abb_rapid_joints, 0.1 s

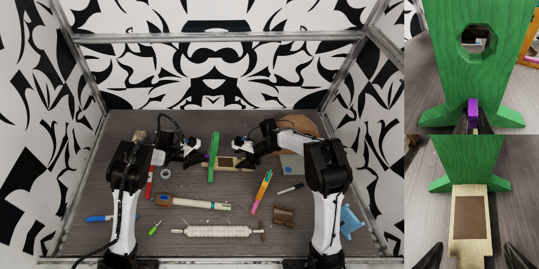R joints 12 125 86 -36 -48 -70, 415 -89 52, 2 76 -65, 100 -2 0, 71. L joints -11 130 71 20 72 38, 412 49 62, 1 -98 -21, -100 -1 2, 9. Camera -126 59 882, 63 0 -78, 0 -100 0
T_ROB_R: MoveAbsJ [11.7,125.4,86.3,-35.6,-47.8,-69.7], vmax, fine, tool0;
T_ROB_R: g_MoveTo 71.0;
T_ROB_L: MoveAbsJ [-11.3,129.9,70.8,20.1,72.4,38.1], vmax, fine, tool0;
T_ROB_L: g_MoveTo 9.1;

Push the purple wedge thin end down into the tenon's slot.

T_ROB_R: g_MoveTo 71.1;
T_ROB_L: MoveAbsJ [-11.2,130.1,70.3,21.0,72.2,37.9], vmax, fine, tool0;
T_ROB_L: g_MoveTo 0.0;
